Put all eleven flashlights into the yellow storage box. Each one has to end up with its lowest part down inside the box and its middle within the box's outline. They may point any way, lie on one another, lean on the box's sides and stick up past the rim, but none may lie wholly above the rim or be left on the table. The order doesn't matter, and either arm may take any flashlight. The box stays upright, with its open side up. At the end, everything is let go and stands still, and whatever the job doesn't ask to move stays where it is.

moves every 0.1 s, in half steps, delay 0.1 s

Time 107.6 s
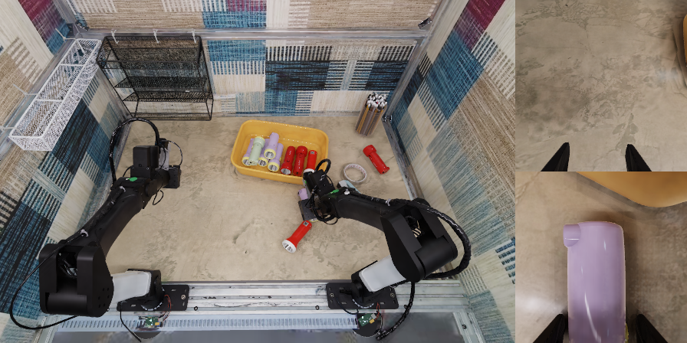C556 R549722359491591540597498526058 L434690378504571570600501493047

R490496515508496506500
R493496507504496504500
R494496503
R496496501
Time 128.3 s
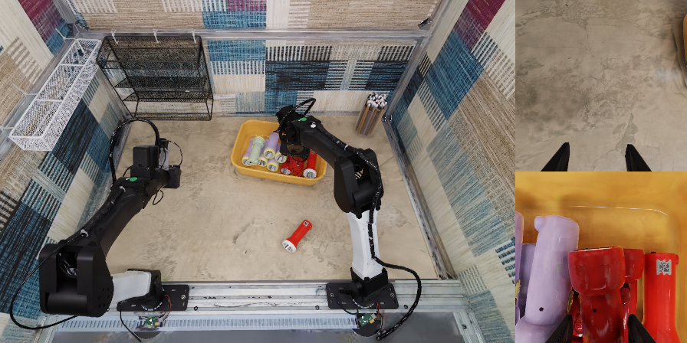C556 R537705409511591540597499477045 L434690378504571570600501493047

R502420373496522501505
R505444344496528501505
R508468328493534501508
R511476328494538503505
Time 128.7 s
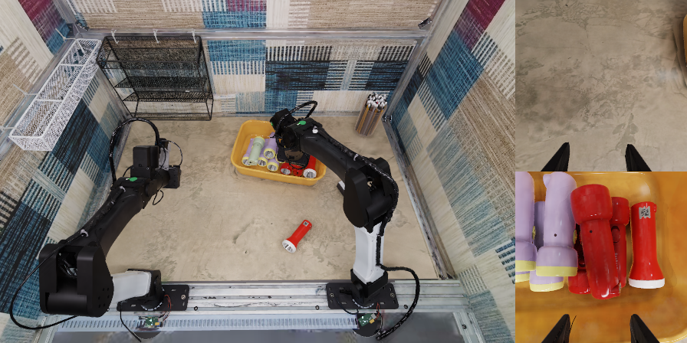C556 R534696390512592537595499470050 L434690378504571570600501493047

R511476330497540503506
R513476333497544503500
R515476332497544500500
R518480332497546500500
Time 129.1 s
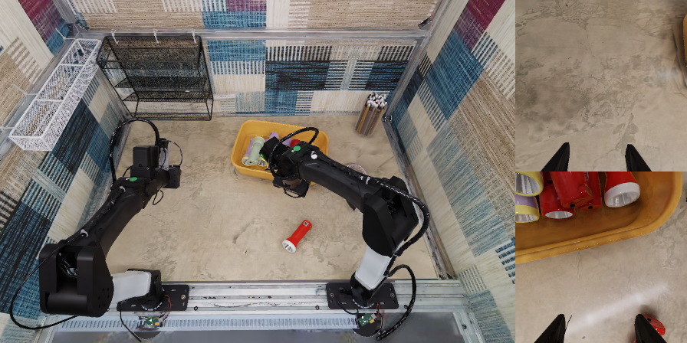C556 R531695363515593532590500456056 L434690378504571570600501493047

R525494342496544499500
R530504356494544497500
R537530394496538496500
R538550421497534497500
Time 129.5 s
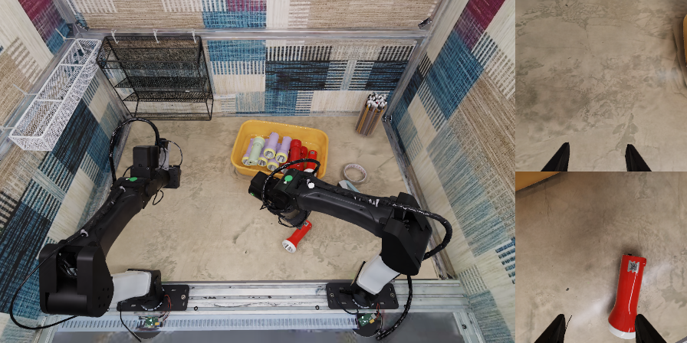C556 R529695342518594529583501445056 L434690378504571570600501493047

R536550454497524497500
R521534479500516503500
R507510496503510506500
R506498497501506504500
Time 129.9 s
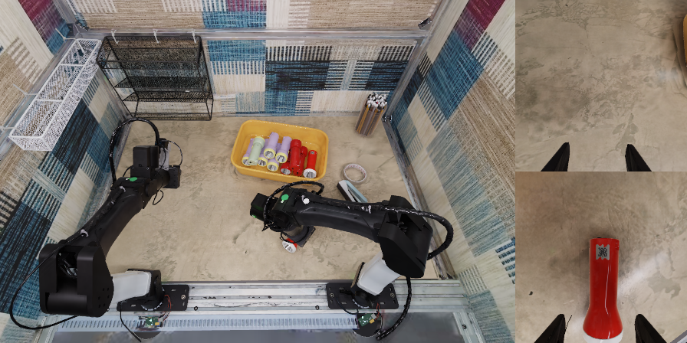C556 R533705333524594525576498435056 L434690378504571570600501493047

R507492496
R513490493
R514490492
R516490490
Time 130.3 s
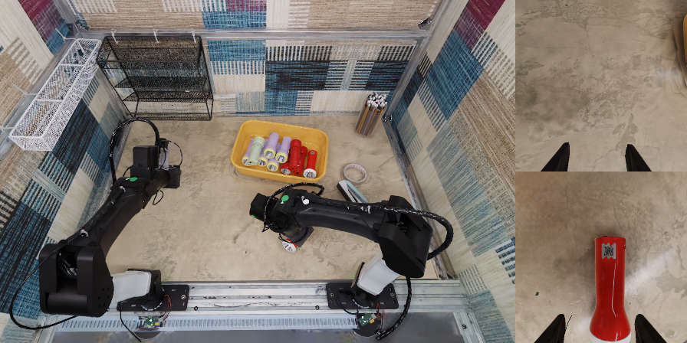C556 R532706333522594526575501434056 L434690378504571570600501493047

R516490490
R516490490
R516490490
R516490490
R516490490
R514492492
R513496493
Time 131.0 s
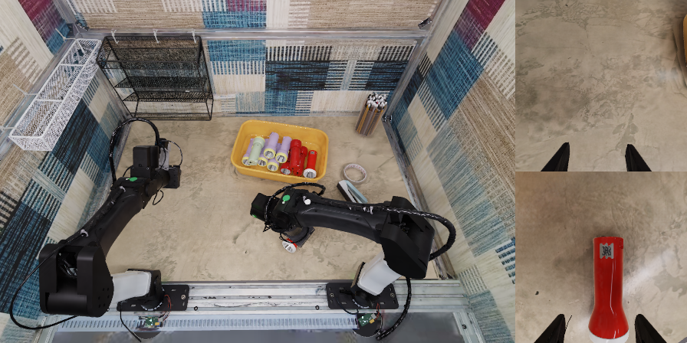C556 R533705333522594526575501433056 L434690378504571570600501493047

R507500496
R506500497
R504500499
R504500499
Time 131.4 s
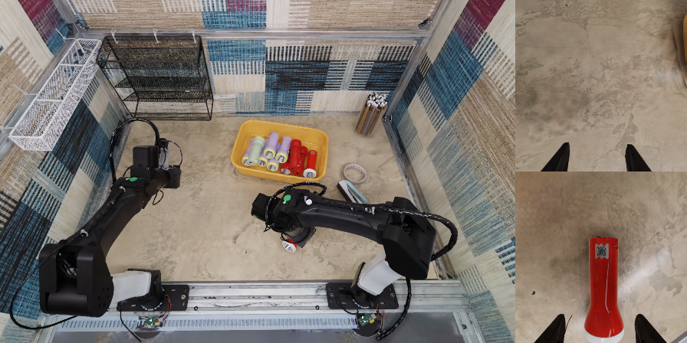C556 R534705332523594525575500433056 L434690378504571570600501493047

R504500499
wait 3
R503514500499498499500
R504528501499496499500
R504554507
R500572514
R494572520503498506500
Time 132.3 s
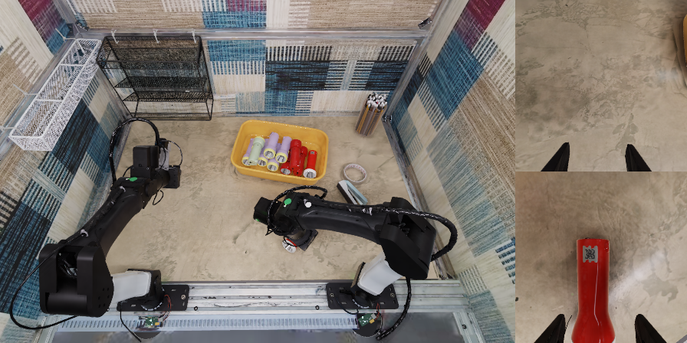C556 R536709331525594524575497434056 L434690378504571570600501493047

R488564520503498506500
R481550521504498507500
R483542520503498506500
R487530515
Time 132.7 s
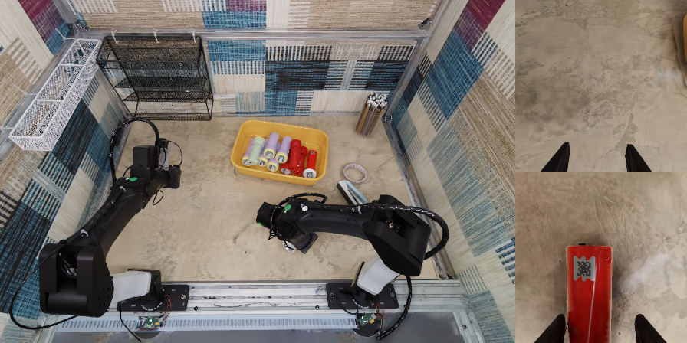C556 R537718332524594524575497434056 L434690378504571570600501493047

R490520513
R490512510
R493512510
R494512508500498500460
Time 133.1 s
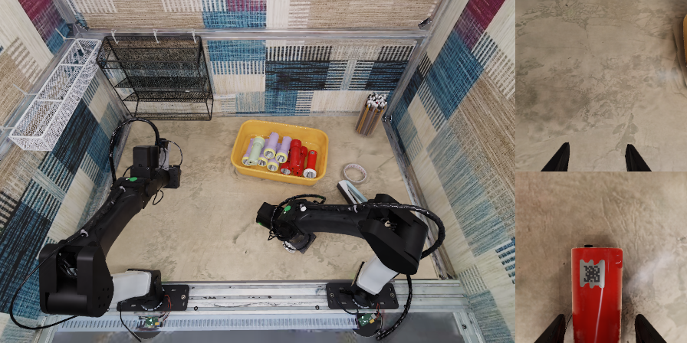C556 R536720333523594525575499434056 L434690378504571570600501493047

R496512507500498500460
R496512507500498500463
R497510506500498500467
R497510506500498500467
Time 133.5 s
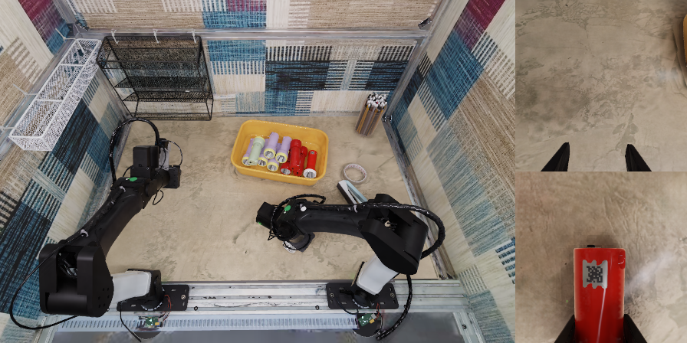C556 R536720333523594525575499434035 L434690378504571570600501493047

R497512506500498500467
R497512506
R497512506
R497512506
R497512506
R497510506
R499510504
R499510504
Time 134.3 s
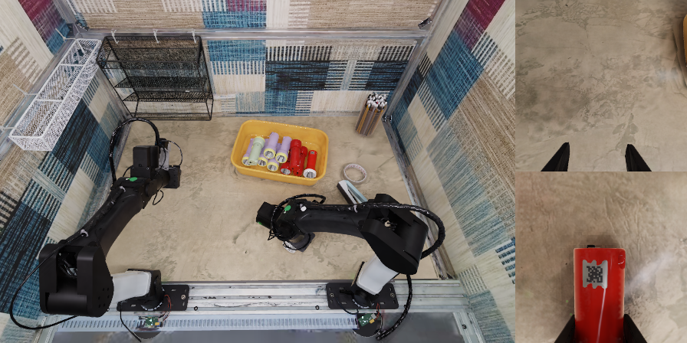C556 R536720333523594525576499435035 L434690378504571570600501493047

R499510504
R499510504
R499510504
R499510504
R497510503
R497510503
R499510501
R497496500
R496480499
R493442507500498500490
R490402515
R494368545501490501490
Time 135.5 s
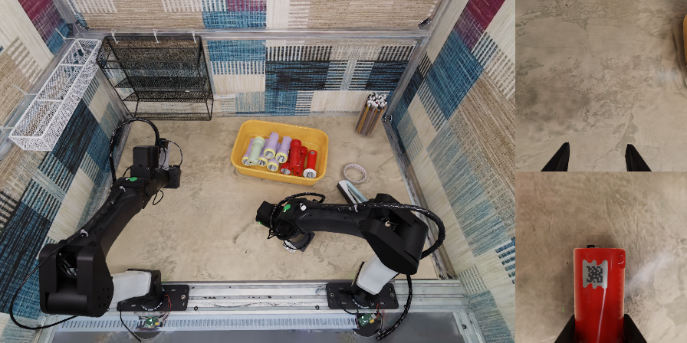C556 R536717334523594525576499435035 L434690378504571570600501493047

R506356567500486500490
R528382598499478496490
R538410616497470491490
R544450633496462490490
